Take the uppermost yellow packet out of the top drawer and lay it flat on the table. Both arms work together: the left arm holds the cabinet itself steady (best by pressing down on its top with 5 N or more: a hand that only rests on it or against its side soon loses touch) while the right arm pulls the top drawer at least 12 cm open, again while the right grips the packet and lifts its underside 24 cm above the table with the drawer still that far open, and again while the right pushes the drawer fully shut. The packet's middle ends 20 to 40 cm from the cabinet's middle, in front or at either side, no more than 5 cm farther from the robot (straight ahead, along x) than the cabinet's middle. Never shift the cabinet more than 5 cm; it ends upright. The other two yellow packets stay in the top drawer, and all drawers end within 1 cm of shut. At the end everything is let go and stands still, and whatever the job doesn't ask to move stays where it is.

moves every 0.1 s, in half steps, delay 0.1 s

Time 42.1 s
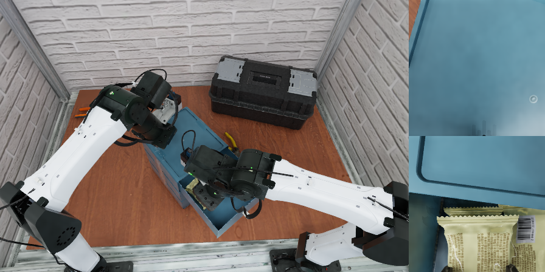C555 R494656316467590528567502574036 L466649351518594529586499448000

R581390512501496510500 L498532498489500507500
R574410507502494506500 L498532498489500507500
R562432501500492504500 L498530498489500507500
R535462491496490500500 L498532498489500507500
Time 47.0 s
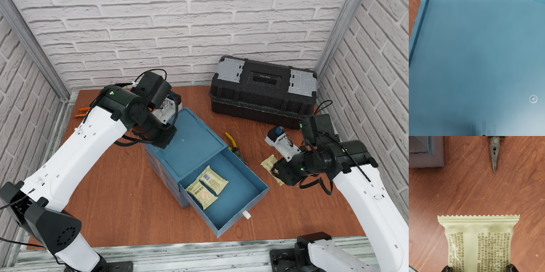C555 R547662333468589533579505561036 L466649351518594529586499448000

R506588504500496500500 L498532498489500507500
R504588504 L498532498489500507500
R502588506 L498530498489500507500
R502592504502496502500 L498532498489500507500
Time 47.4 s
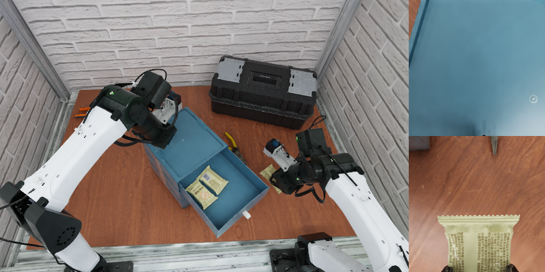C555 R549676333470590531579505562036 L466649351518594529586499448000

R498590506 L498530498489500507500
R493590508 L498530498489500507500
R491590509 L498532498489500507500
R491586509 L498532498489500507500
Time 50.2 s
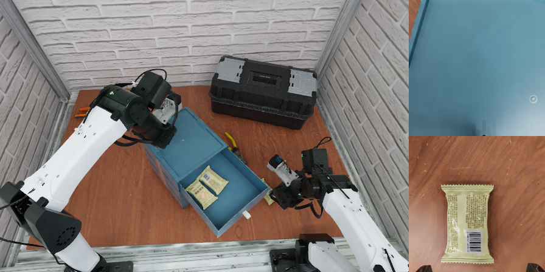C555 R554692330470589533578503563069 L466649351518594529586499448000

R493504489494498504500 L498530498489500507500
R493504489494498504500 L498532498489500507500
R495504490494498504500 L498532498489500507500
R495504490494498504500 L498532498489500507500
R495504490494498504500 L498532498489500507500
R493504489494498504500 L498532498489500507500
R493504489496498504500 L498530498489500507500
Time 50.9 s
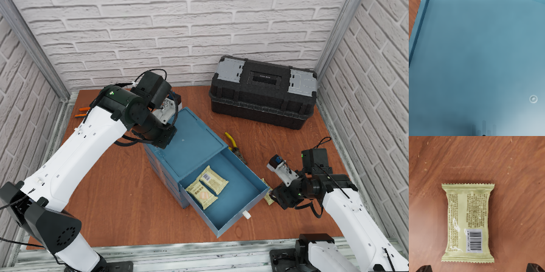C555 R554692330470590533578503563069 L466649351518594529586499448000

R495504492 L498532498489500507500
R494504494 L498532498489500507500
R494504494 L498532498489500507500
R495504492 L498532498489500507500
R494504494 L498532498489500507500
R494504494 L498530498489500507500
R494504494 L498532498489500507500
R495504492 L498532498489500507500
R494504494 L498532498489500507500
R496504494 L498532498489500507500
R495478482502500506492 L498532498489500507500
R494450469509500511492 L498530498489500507500
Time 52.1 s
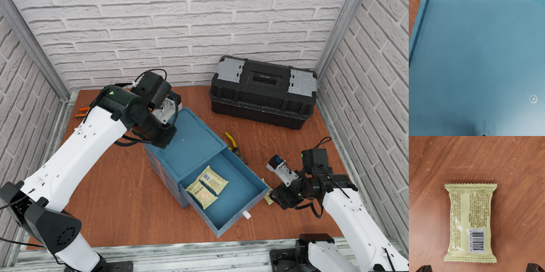C555 R554692329469590532578504563068 L466649351518594529586499448000

R491410455519500515482 L498530498489500507500
R490386443525498520486 L498530498489500507500
R475388426520498522479 L498532498489500507500
R460400413516496523486 L498532498489500507500
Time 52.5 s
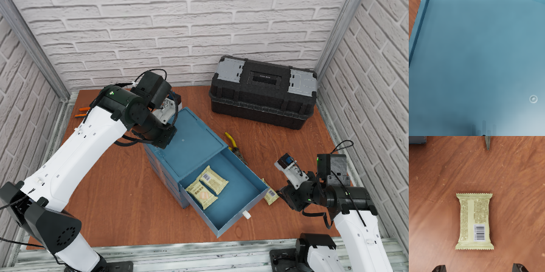C555 R554676325465580548579497561045 L466649351518594529586499448000

R443436410507494521484 L498530498489500507500
R438458415501496518491 L498530498489500507500
R443484430493504514489 L498530498489500507500
R478494466491522507493 L498532498489500507500
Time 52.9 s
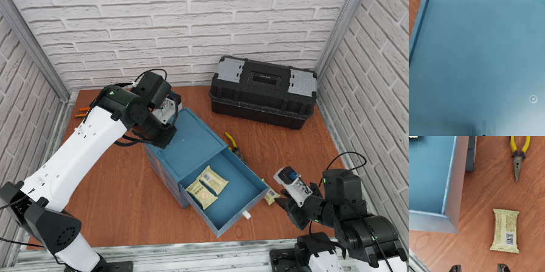C555 R543663311450571550568496573025 L466649351518594529586499448000

R490492493497544508500 L498532498489500507500
R491484511505560508492 L498530498489500507500
R466476499511550511493 L498532498489500507500
R459476535513558513494 L498532498489500507500
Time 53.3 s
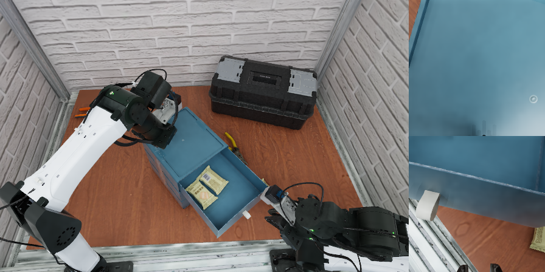C555 R535663299445574539559500581015 L466649351518594529586499448000

R455474569517558517500 L498532498489500507500
R455474589515548519500 L498532498489500507500
R444478582511524517500 L498530498489500507500
R432488573509504511500 L498532498489500507500
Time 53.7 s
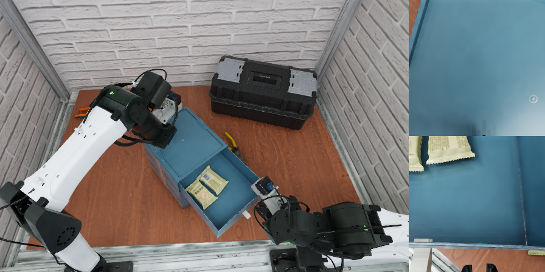C555 R530661305455572553576499565011 L466649351518594529586499448000

R423494568508494507500 L498532498489500507500
R417494568508490507500 L498532498489500507500
R415492570508490507500 L498532498489500507500
R414486572509490509500 L498532498489500507500
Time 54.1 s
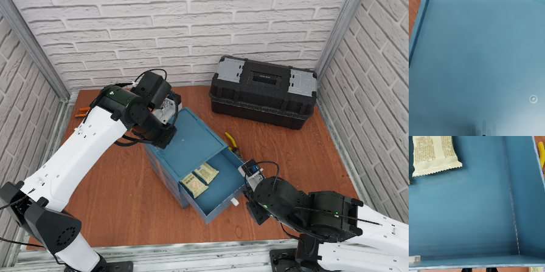C555 R522662317459572556580499560011 L466649351518594529586499448000

R414476574511492513500 L498532498489500507500
R414466576511492515500 L498530498489500507500
R416466578511494517500 L498532498489500507500
R422466572513496517500 L498532498489500507500
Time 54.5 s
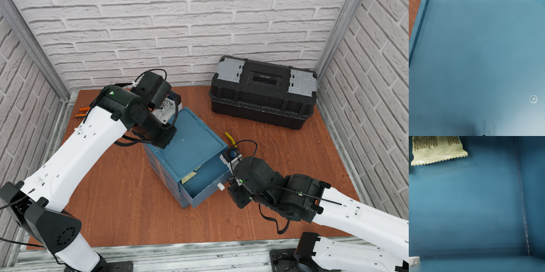C555 R512664327460574553578497562011 L466649351518594529586499448000

R429466565513496517500 L498532498489500507500
R438466556513496515500 L498530498489500507500
R446468552511498513500 L498530498489500507500
R459470539511500513500 L498532498489500507500
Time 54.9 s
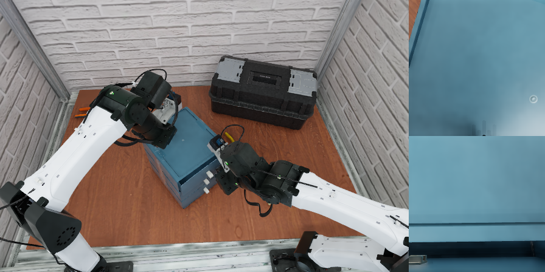C555 R504664335458574553577499563011 L466649351518594529586499448000

R470472528511500513500 L498532498489500507500
R480472521511500513500 L498532498489500507500
R483474519511500511500 L498532498489500507500
R494462506511500511500 L498530498489500507500
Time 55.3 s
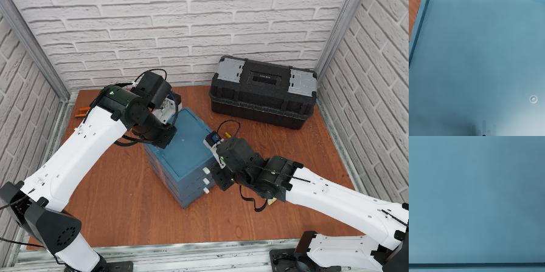C555 R502663337457573553577499564011 L466649351518594529586499448000

R505452490511502511500 L498532498489500507500
R518440475511502511506 L498532498489500507500
R533438464509504509506 L498532498489500507500
R549436456506504504540 L498530498489500507500
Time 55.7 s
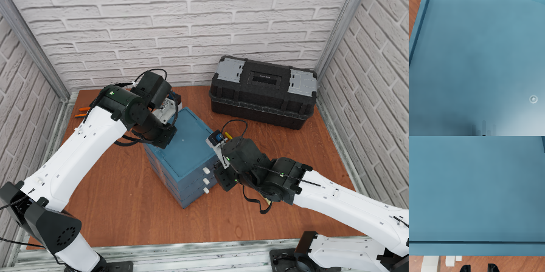C555 R503658335453570554576500565014 L466649351518594529586499448000

R566438453502506500540 L498530498489500507500
R565448459500508498540 L498532498489500507500
R559460466500508496526 L498532498489500507500
R540486481498508494516 L498532498489500507500
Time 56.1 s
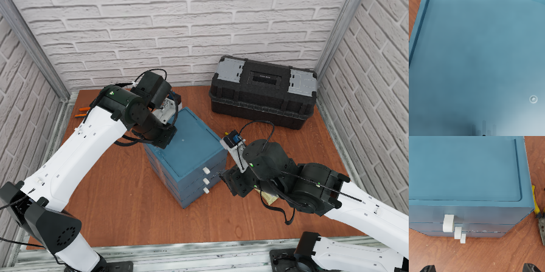C555 R511646327450566555575501566070 L466649351518594529586499448000

R525502494498508494500 L498530498489500507500
R512508501498508494500 L498530498489500507500
R508502505500508498500 L498532498489500507500
R504500506502508500500 L498532498489500507500
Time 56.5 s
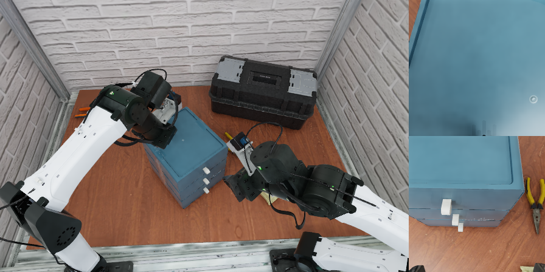C555 R515646325452569554575500566080 L466649351518594529586499448000

R502496506502508500500 L498532498489500507500
R501496508504508500500 L498532498489500507500
R501496508504508500500 L498532498489500507500
R501494508504508502500 L498530498489500507500
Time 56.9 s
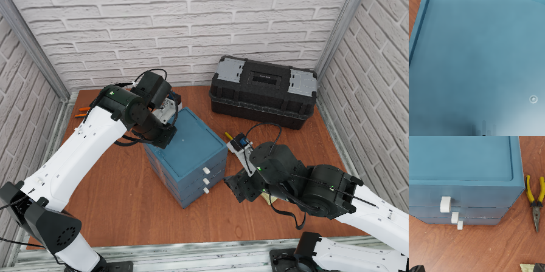C555 R515646325453570554575500566080 L466649351518594529586499448000

R501494508504508502500 L498532498489500507500
R501494508504506502500 L498530498489500507500
R501496508504506502500 L498532498489500507500
R501496508504506502500 L498532498489500507500
R499494508504506502500 L496506496498500502500
R501496508504506502500 L496482494504500498500
R501494508504506502500 L493440489517500491500
R499494508504506502500 L491398487529500484500
R499496508504506502500 L482380471536500481500
R501496508504506502500 L473368454538500477500
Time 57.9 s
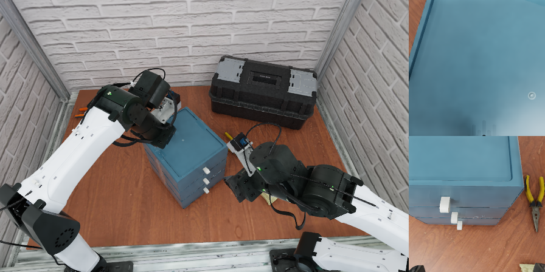C555 R515646325453570554576500565080 L465648351519593530586500448000

R501496508504506502500 L468394445529500482500
R499494508504506502500 L470434446519500487500
R501494508504506502500 L475472454508502495500
R501494508504506502500 L483488465
